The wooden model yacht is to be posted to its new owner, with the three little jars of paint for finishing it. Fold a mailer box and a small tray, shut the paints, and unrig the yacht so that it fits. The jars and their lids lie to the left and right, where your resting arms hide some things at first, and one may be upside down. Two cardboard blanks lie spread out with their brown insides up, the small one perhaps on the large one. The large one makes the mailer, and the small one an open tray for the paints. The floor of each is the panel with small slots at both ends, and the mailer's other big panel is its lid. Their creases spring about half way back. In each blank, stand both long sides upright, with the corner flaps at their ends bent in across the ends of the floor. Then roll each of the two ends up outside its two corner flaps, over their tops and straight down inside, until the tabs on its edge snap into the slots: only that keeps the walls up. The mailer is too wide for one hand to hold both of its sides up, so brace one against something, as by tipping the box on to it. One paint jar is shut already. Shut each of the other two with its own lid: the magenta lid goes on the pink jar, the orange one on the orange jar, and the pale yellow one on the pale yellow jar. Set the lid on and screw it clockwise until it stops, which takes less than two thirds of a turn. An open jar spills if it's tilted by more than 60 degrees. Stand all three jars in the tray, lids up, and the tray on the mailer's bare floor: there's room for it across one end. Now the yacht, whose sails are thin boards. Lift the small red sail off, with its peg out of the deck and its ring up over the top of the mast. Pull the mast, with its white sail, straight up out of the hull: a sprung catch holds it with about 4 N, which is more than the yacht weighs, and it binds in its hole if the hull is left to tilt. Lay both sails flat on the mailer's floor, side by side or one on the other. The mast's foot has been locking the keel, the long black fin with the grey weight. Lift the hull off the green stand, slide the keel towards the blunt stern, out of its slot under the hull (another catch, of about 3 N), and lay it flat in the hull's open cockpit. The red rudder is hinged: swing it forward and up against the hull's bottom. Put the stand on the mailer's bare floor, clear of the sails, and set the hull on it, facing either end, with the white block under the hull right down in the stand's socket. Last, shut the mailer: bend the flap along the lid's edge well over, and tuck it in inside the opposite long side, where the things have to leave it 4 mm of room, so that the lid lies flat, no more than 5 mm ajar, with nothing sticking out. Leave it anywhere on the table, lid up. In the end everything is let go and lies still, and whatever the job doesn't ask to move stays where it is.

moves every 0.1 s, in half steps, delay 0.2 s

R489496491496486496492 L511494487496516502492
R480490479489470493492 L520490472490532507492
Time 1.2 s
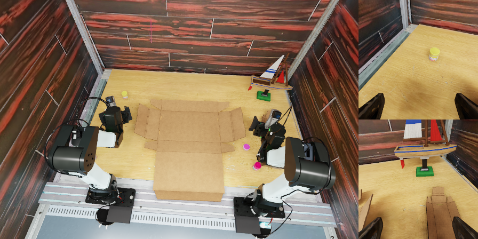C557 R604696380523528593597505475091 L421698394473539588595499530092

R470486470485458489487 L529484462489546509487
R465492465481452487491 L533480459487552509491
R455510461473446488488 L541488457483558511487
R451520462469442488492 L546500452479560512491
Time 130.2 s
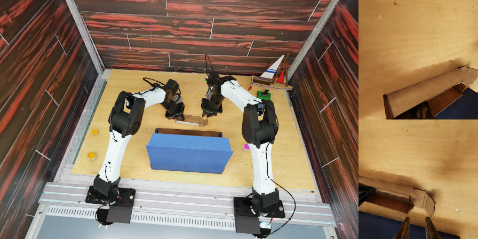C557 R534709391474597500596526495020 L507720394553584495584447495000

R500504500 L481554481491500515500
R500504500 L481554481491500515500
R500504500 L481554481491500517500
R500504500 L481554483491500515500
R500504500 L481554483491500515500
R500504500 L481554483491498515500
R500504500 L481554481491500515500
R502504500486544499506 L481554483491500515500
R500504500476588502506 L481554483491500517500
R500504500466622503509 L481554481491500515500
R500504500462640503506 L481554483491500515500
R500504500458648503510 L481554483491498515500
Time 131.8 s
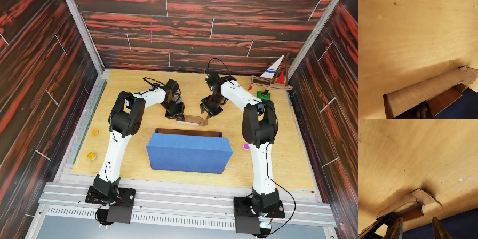C557 R533709392474597501551515415039 L507720394553584495584447495000

R493520490482574495500 L481554483491500515500
R491526487491540493500 L479554484491498515500
R493524485495522492500 L481554483491498515500
R491516491502510494500 L481554481491500515500
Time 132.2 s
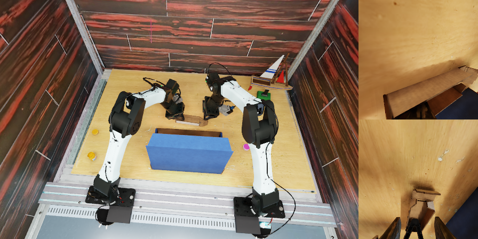C557 R533710392474597502499501400044 L507720394553585494584447495000

R492510499504504496500 L481554481491500515500
R496508500504502496500 L481554483491500515500
R496508500504500496500 L481554481491500515500
R496510496502500494500 L481554481491500515500
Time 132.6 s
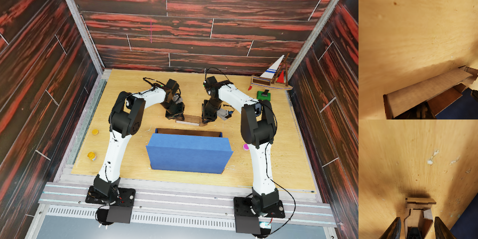C557 R532714391475597501492500400044 L507720394553585494584447495000

R498508494502498494500 L481554481491500515500
R498506494 L481554481491500515500
R499506492 L481554481491500515500
R499506492 L481554481491500515500
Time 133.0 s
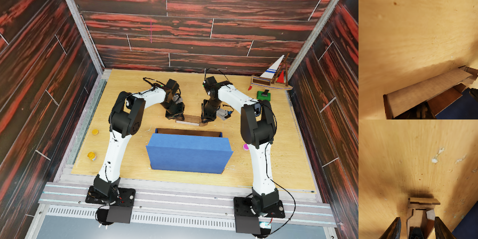C557 R531715392475597503492501400044 L507720394553585494584447495000

R499504492 L481554481491500515500
R499502492 L481554481491500515500
R502502494 L481554481491500515500
R504500496 L481554481491500515500
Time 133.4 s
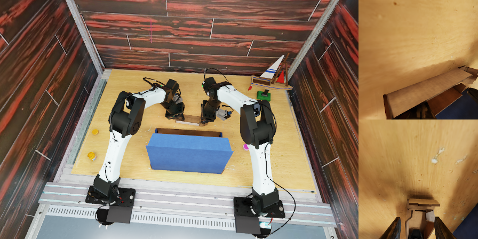C557 R531715391477597503492502400044 L507720394553585494584447495000

L481554481491500515500
L481554481491500515500
L481554481491500515500
L481554481491500515500
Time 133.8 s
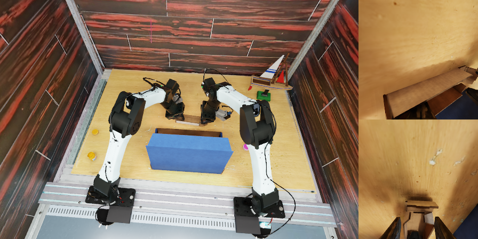C557 R531716391478597503493501400044 L507720394553585494584447495000

L481554481491500515500
L481554483491500515500
L481554483491500515500
L481554481491500515500
L483554481491500515500
L483554481491500515500
R500496502 L481554481491500515500
L481554483491498515500
L481554483491500515500
R498496502 L481554481491500515500
R498496502 L481554483491500515500
L481554481491500515500
L481554481491500515500
R498504502 L481554481491500515500
R498510500 L481554481491500515500
R498516500500500502493 L481554481491500515500
R498524500500500502493 L481554481491500515500
R498522500 L481554481491500515500
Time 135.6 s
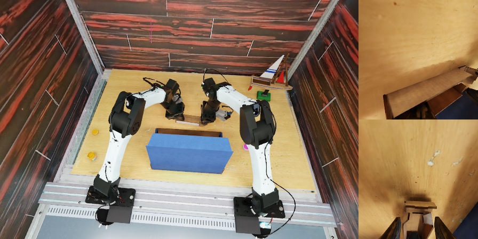C557 R531716390478598503493501400042 L507720394553584494584447495000

R498518500 L481554481491500515500
R496516500500500500490 L481554481491500515500
R496514498500500500490 L481554481491500515500
R494514498498498500488 L481554481491500515500
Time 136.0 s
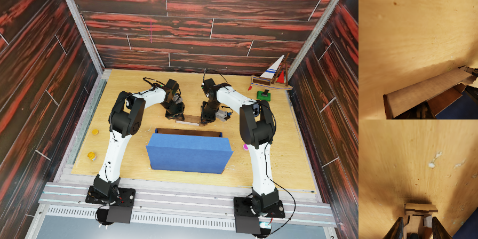C557 R531717391478597503493502400035 L507720394553584494584447495000

R494514496498498500492 L481554481491500515500
R492512495498498500491 L481554481491500515500
R488512495496498500494 L481554481491500515500
R486512495496496500495 L481554483491500515500
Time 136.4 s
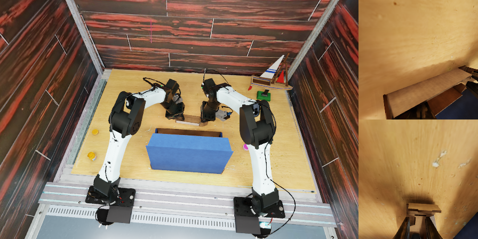C557 R531717391478597504493503400020 L507720394553584494584447495000

R482512495 L481554481491500515500
R482512495 L481554481491500515500
R484514497 L481554481491500515500
R493500492496498498506 L481554481491500517500
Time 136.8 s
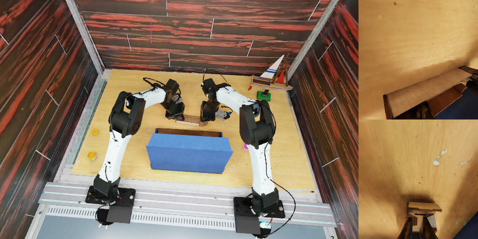C557 R531717391477597505493503400014 L507720394553584494584447495000

R503486490496500498506 L481554481491500515500
R517464489494504504505 L481554481491500515500
R529442490497508508500 L481554483491498515500
R524442494509464507500 L481554483491500515500
